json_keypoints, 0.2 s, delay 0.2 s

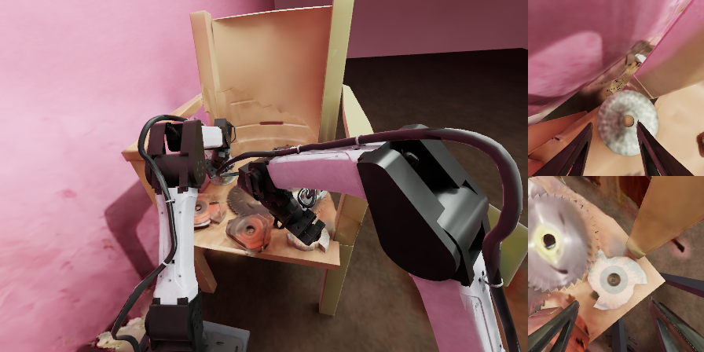R 291 36 -19, 32 -30 -90, -64 -77 3, 90. L 535 385 -63, 34 44 -83, 79 -61 0, 56. Camera -80 5 462, 74 23 -63, 21 -97 -11
{"right": {"points": [252.2, 71.6, 89.0, 326.0, 78.4, -20.4, 255.7, -6.8, -17.3]}, "left": {"points": [494.5, 331.2, 36.7, 565.3, 361.4, -62.8, 505.2, 407.7, -62.7]}}

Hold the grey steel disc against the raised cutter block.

{"right": {"points": [252.3, 71.5, 89.0, 326.5, 78.7, -20.4, 255.4, -7.4, -17.2]}, "left": {"points": [493.1, 337.6, 24.1, 560.3, 367.8, -77.9, 500.1, 413.3, -76.2]}}
